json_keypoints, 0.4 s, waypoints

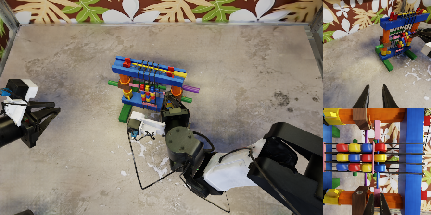R 336 -16 145, 99 15 -8, 8 -2 100, 8. L 278 263 185, 68 -61 -41, -66 -75 1, 19. Camera -6 -5 720, 48 1 -88, 1 -100 -1
{"right": {"points": [217.9, -33.9, 154.0, 335.1, -15.7, 130.8, 337.3, -16.2, 158.4]}, "left": {"points": [197.0, 335.7, 234.6, 265.3, 248.1, 185.2, 291.3, 277.4, 184.6]}}

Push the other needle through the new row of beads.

{"right": {"points": [222.3, -22.8, 155.8, 339.3, -1.8, 136.6, 340.9, -2.1, 156.5]}, "left": {"points": [196.0, 335.8, 234.8, 264.8, 248.4, 185.6, 291.0, 278.1, 185.3]}}
